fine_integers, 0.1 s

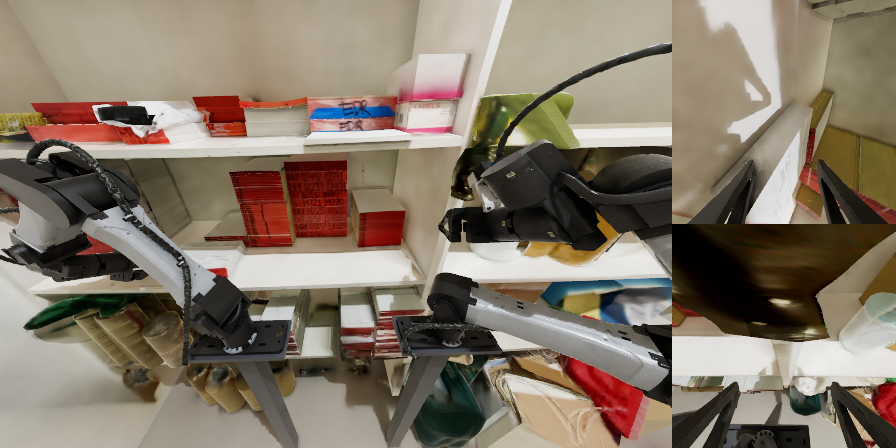R 109 -274 224, 84 0 -55, 0 -100 1, 93. L 231 584 56, 82 -17 -55, 55 -8 83, 62. Camera -242 12 443, 86 -1 -50, -2 -100 -2
10877,-27398,22419,27569,135,14890,9320,23110,58400,5612,17294,14477,7471,6182

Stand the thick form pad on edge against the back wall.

10879,-27400,22422,27566,134,14892,9320,21310,54303,5053,17234,14874,6162,6236
